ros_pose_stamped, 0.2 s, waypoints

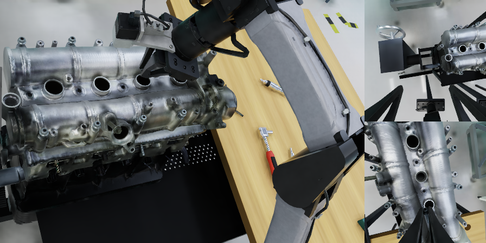R 386 -25 242, 14 34 -93, 99 -8 12, 12. L 270 274 307, 44 -2 -90, 0 -100 2, 92. Camera 1 214 740, 44 -44 -78, -22 -90 38
right_pose: {position: {x: 0.3858, y: -0.0248, z: 0.2424}, orientation: {x: -0.715, y: -0.674, z: -0.168, w: 0.077}}
right_gripper: {position: 0.0120}
left_pose: {position: {x: 0.2703, y: 0.2744, z: 0.3074}, orientation: {x: 0.974, y: 0.001, z: 0.225, w: 0.009}}
left_gripper: {position: 0.0920}

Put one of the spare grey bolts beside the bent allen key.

right_pose: {position: {x: 0.3689, y: -0.0928, z: 0.2624}, orientation: {x: -0.726, y: -0.658, z: -0.187, w: 0.071}}
right_gripper: {position: 0.0000}
left_pose: {position: {x: 0.2702, y: 0.2742, z: 0.3076}, orientation: {x: 0.974, y: 0.001, z: 0.225, w: 0.010}}
